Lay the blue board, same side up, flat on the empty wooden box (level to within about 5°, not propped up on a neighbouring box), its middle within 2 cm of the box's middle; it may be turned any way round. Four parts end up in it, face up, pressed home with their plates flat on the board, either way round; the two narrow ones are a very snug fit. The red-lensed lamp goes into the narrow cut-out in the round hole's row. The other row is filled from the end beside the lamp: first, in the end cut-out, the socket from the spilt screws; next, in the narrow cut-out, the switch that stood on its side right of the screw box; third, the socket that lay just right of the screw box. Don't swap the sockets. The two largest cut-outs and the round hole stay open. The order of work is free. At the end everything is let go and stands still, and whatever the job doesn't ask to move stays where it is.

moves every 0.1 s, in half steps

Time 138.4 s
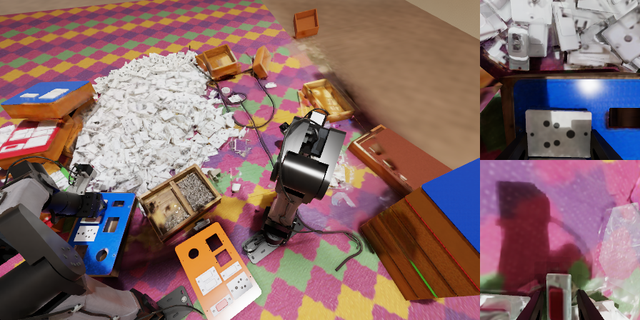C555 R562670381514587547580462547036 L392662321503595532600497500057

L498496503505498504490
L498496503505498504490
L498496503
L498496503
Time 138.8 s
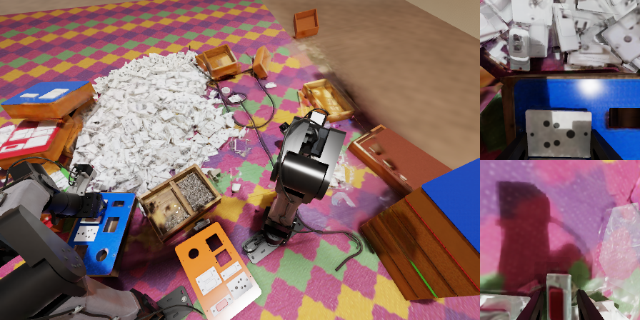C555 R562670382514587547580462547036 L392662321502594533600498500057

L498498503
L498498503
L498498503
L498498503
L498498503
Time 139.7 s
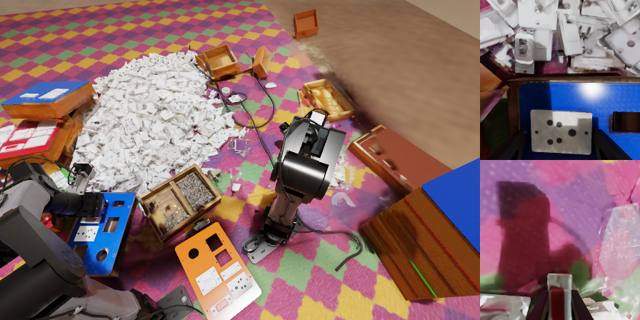C555 R562670382514587547580462547023 L391662322500594535600499501069

R500500500499500502487 L504500495
R500500500500500500487 L504500495
L502500497
L504484498
L504468498
R495472496 L504468505
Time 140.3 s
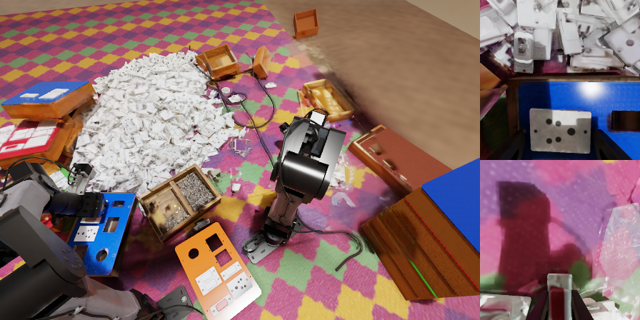C555 R562670381514587547580462547023 L392662322501594534600499501068

R491444496 L501468513
R487416498 L499474514
R488390506506500499490 L500480510
R486384512506498499490 L502484507
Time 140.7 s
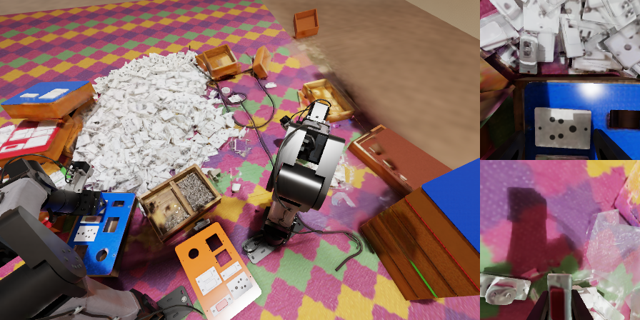C555 R561662381513588546579463548023 L391660322500594535600499502068

R485422504 L502484507
R466446510498496503490 L501490508500502500470
R446456520495494506490 L501496508500502500470
R438448534498492506490 L501504508500502500485
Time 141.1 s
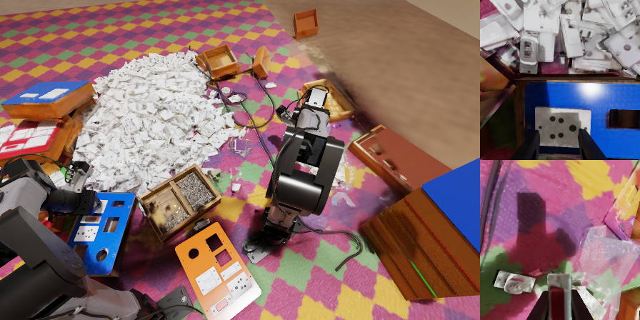C555 R555651385509588547577464553023 L391660322500594535600499502039

R438452541501492506490 L502512507
R434468539497494508490 L504520505
R434480533495494506490 L504526505
R430480535495494506490 L505526504
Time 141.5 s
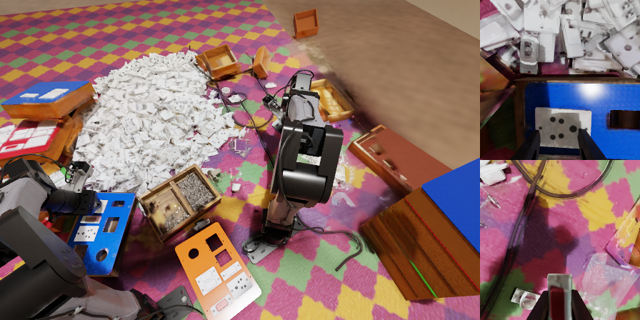C555 R545647391502589546573467560023 L391660322500594535600499502039

R428476534496494505490 L505524504
R429476532498494503490 L504522505
R427476528498494503490 L504520505
R428480524498496503490 L504520505
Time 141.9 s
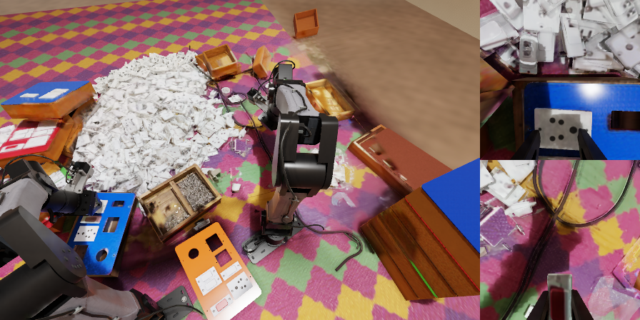C555 R532645396495590544568471567023 L391661322500594535600499502039

R431480524498496503490 L505520504
R427480521499496502490 L505518504
R425480517497496500490 L505512504
R427480516497496500490 L506512502
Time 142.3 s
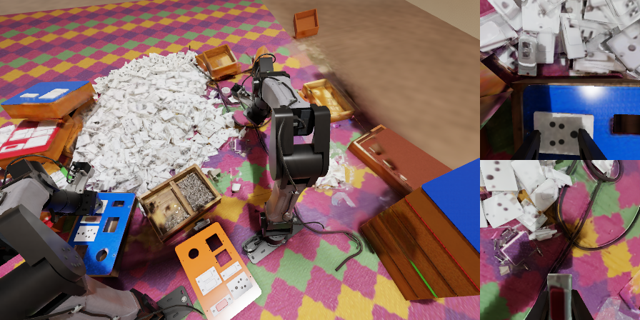C555 R516642400488591541563475574023 L391662323500594535600499502039

R426482513497496500490 L504492501498500499540
R426484510497496500490 L504472498498500499540
R426486506497496500490 L508458493496500495524
R424484502497496500490 L500430483497492498500
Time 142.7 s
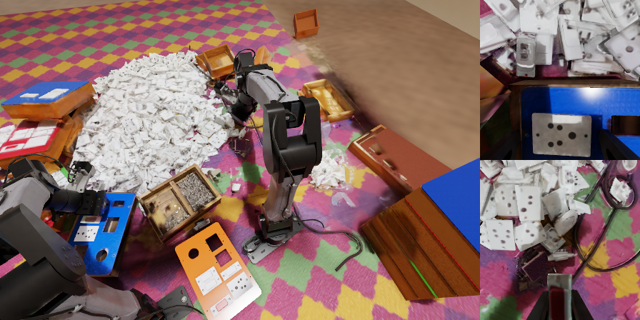C555 R502641401483591537557478579023 L392661323501594534600499502081

R424484499498496499490 L488404476500484500500
R427484498498498499490 L482390470502480501500
R425486494497496498490 L482392457503476502500
R424488492497498498490 L477396446505470504500
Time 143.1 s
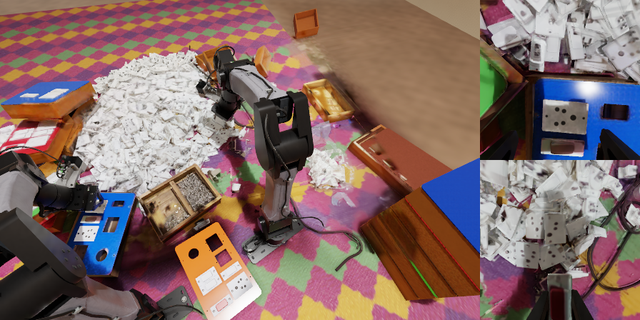C555 R488639399479592534551481584023 L390653321500594533600497509082

R428490490497498498490 L481406441505470506500
R429490485498498496490 L481414441505468506500
R429490482498498496490 L481416441507466508500
R431490482500498497490 L479420440505466506500
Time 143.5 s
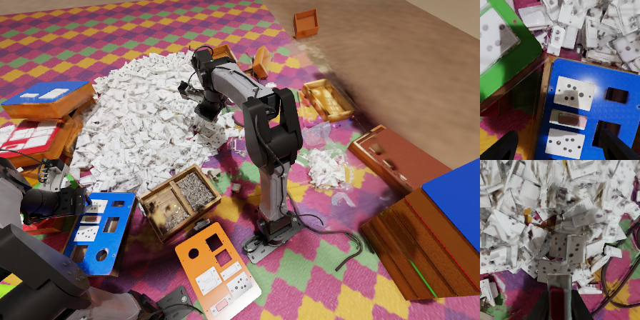C555 R474639396476593529545484588023 L387647314494594533597498523082

R429490478500496497490 L482424437505464506500
R430492474498496496490 L486426435505464506500
R432492475498498496490 L489426437507466508500
R432492470498498496490 L490426436507464508500
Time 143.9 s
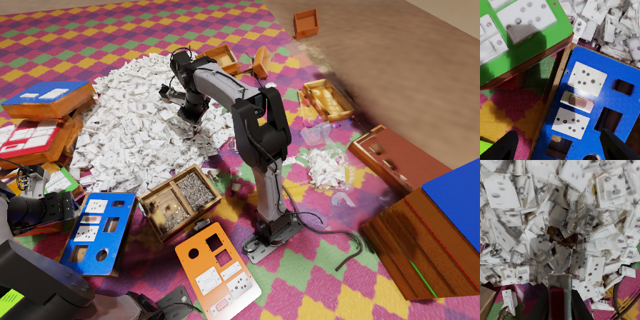C555 R461638391474593525539486591023 L384641307488594532592498538082

R433494466499498494490 L495432432505464506500
R438494467501498496490 L498438432504464505500
R437496464501498496490 L502440430504464505500
R438496460499498494490 L503442428504462505500
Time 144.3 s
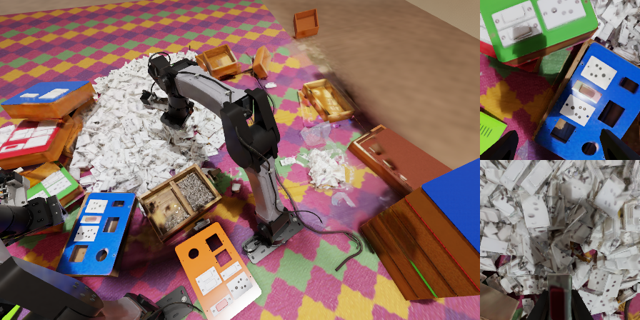C555 R449638383472594521532488594023 L382636299482593531585499553082

R440496463501498496490 L506444428504462505500
R440496456501498496490 L510446425504462505500
R443498453499498494490 L513448425505462504500
R444498454501498496490 L516450427505462504500
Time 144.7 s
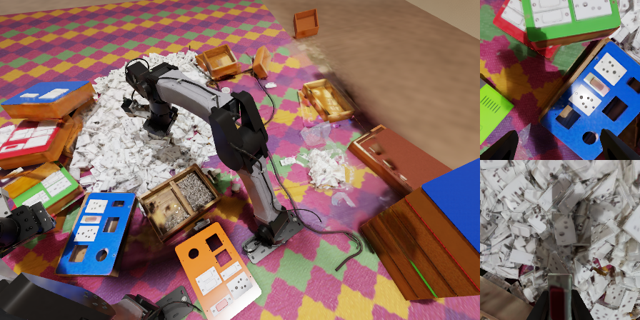C555 R437637375471594517526490596023 L382632291476593529575499567082

R445498450501498496490 L518450429505462506500
R447500447502498494490 L520452428505462506500
R451500449502498494490 L522452429505462506500
R450500446502498494490 L517460446504472505500
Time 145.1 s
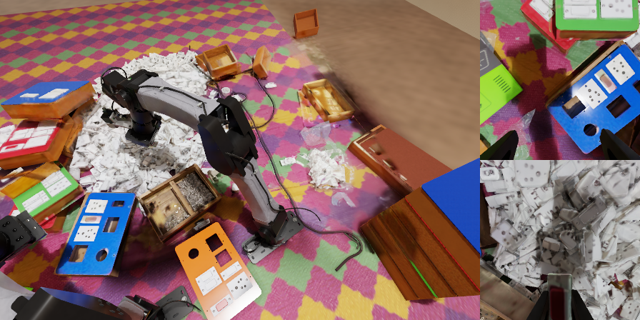C555 R427637364470595513519492598023 L382628283470592527563498578082

R454502444502498494490 L517468463502482504500
R457502444502498494490 L516476475500490503500
R458502439502498494490 L514476478499492504500
R459502438502498494490 L513476479501494506500
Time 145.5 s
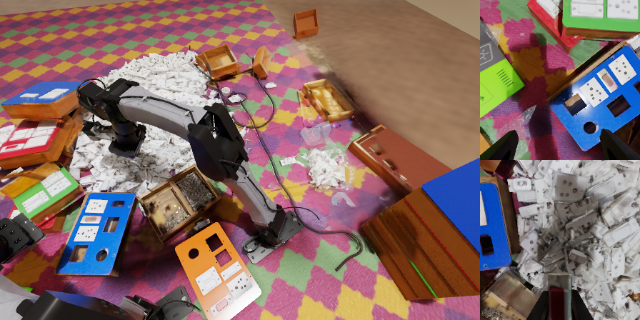C555 R420638355471595510514494599023 L383627282469592526560497580082

R462504440502498494490 L513476479501494506500
R466508438502498494490 L510478483501496506500
R468510435503498492490 L507484488
R470512436505498494490 L502492494
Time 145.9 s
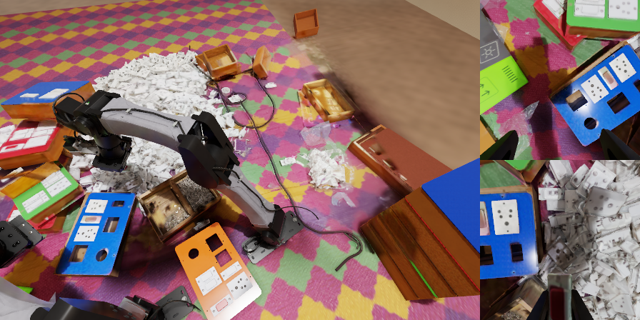C555 R413638343471596507508496600023 L385625279467591525558498581082

R469524438504498495490 L498496499
R473538443504500495490 L497496500
R475544452505502496490 L496496502
R480540473507504498490 L496496502
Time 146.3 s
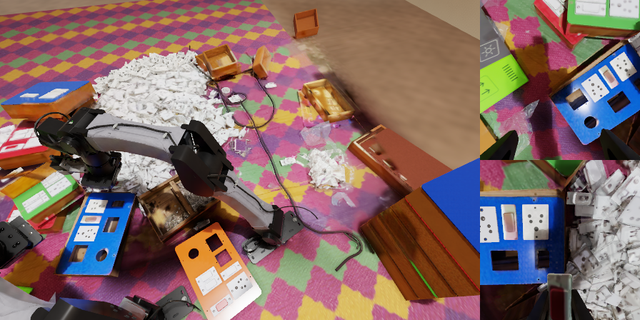C555 R409642330473596503502497600023 L385625279467591525558499582082

R483546490507506498490 L496496502
R483546503507506500490 L496496502
R485548507509506501490 L496496502
R485546504509506501490 L496496502
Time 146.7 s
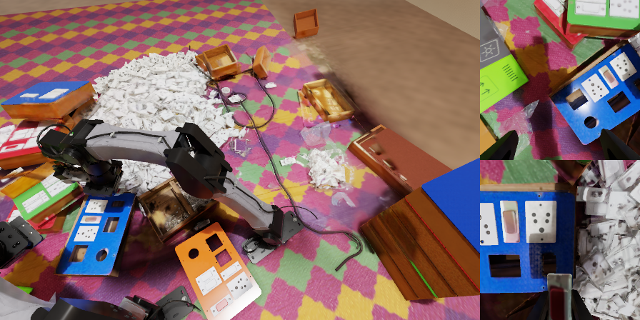C555 R408647328475597502501498600023 L385625279467591525558499582082

R482536504509506504490 L496496502
R480526503509506504490 L496496502
R482526504509506504490 L496496502
R485524504508506503490 L496496502
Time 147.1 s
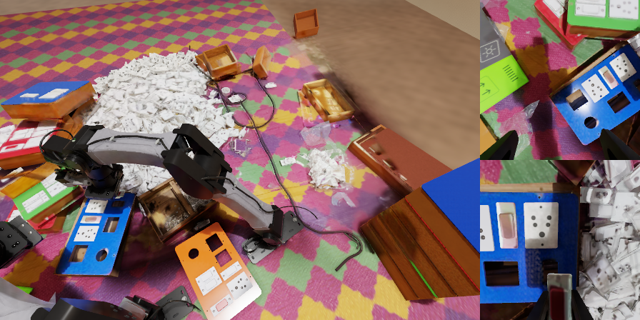C555 R407651327474597503501498600023 L385625279467591525558499582082

R488530503509506501490
R489528505509504501490
R489524505509504501490
R491518506509504501490
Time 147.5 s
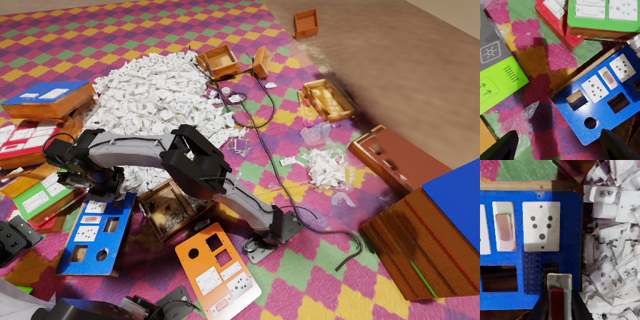C555 R407654327474597503501497600023 L385624279466591525558499582082

R490512507509506501490
R492512507507504500490
R492512507507504500490
R492512507507504500490
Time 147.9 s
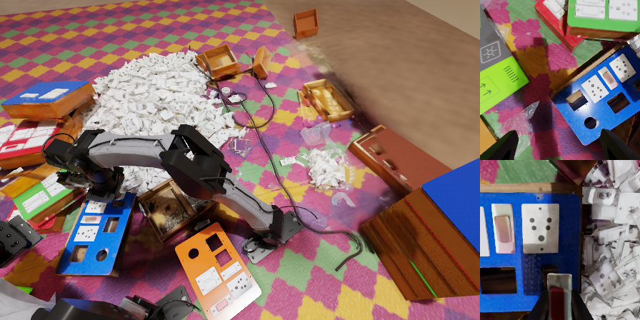C555 R406654327474596503502497600023 L385624279466591525558499582082

R494512505507504500490
R498510503506504499490
R499506502
hold
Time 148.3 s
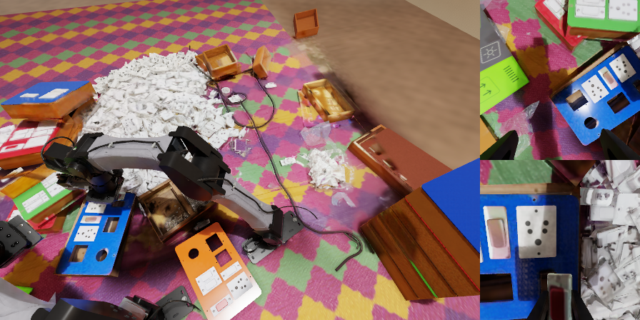C555 R406655327474596507503494600023 L385624279466591525558499582082

hold
hold
hold
R501504491502496501490
R504512481503492500490
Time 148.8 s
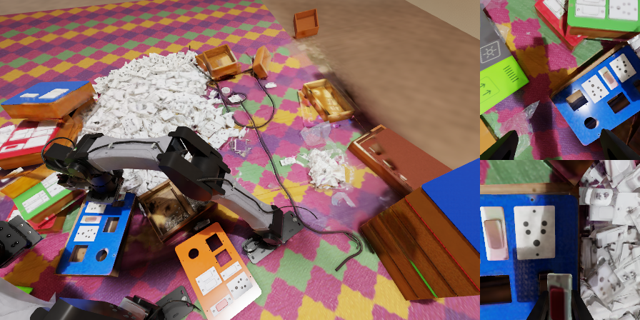C555 R406657327474596507503493600023 L384624279467591525558499582082

R504518481503492500490
R499510487502494504490
R499508494500496503490
R504510501
